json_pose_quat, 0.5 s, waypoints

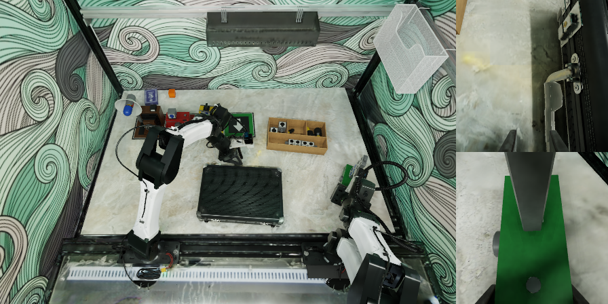R 219 -399 20, 65 -30 -70, -43 -90 -1, 53. L 347 0 34, -19 -62 -77, -98 8 18, 26. Camera -136 26 888, 52 2 -85, 1 -100 -2
{"right": {"position": [0.219, -0.399, 0.020], "rotation": [0.080, 0.899, -0.206, 0.378], "gripper": 0.053}, "left": {"position": [0.347, 0.000, 0.034], "rotation": [0.302, 0.660, -0.669, 0.163], "gripper": 0.026}}

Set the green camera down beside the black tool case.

{"right": {"position": [0.215, -0.397, 0.028], "rotation": [0.078, 0.905, -0.204, 0.364], "gripper": 0.036}, "left": {"position": [0.364, 0.028, 0.096], "rotation": [0.330, 0.641, -0.659, 0.216]}}
